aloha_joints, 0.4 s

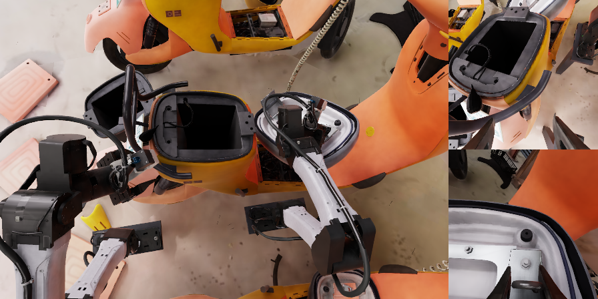R joints 0 70 42 -29 63 12, 256 -409 615, 25 -89 -37, -64 -44 62, 27. L joints -13 61 82 -83 34 53, 174 126 741, 27 -64 -72, -95 -31 -8, 59. Camera 51 2 1321, 24 -11 -96, -15 -98 8
[-0.220, 1.058, 1.434, -1.452, 0.601, 0.925, 0.64, 0.003, 1.221, 0.733, -0.510, 1.107, 0.202, 0.30]

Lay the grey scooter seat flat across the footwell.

[-0.459, 1.188, 1.363, -1.203, 0.673, 0.806, 0.65, -0.079, 1.270, 0.635, -0.446, 1.079, 0.516, 0.00]
